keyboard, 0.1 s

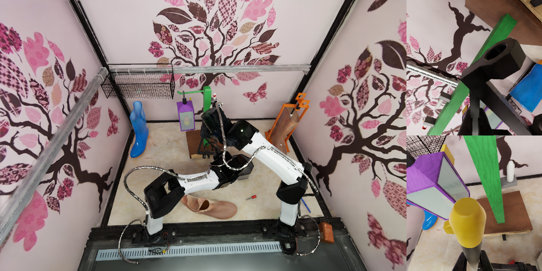R 18 541 494, -30 58 75, 94 31 14, 11. L 74 696 480, -23 20 95, -78 54 -31, 8. Camera 911, 0 77 64, 100 0 0

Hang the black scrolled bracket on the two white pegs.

R> x11 L> x8
